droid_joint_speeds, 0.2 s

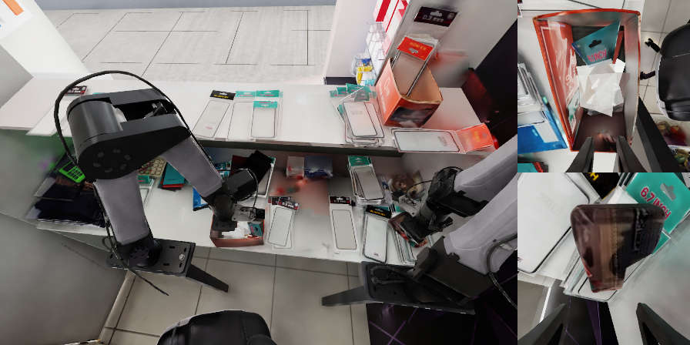R joints -26 119 26 10 14 -58, 179 -435 -224, -2 -25 -97, 52 -83 20, 66. L joints -50 111 30 -8 1 35, 140 152 -201, 0 0 -100, -100 -8 0, 23. Camera -83 -8 474, 52 11 -84, 12 -99 -6

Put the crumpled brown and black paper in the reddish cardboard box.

[0.00, 0.00, 0.00, 0.00, 0.00, 0.00, 0.28, 0.00, 0.00, 0.00, 0.00, 0.00, 0.00, 0.73]
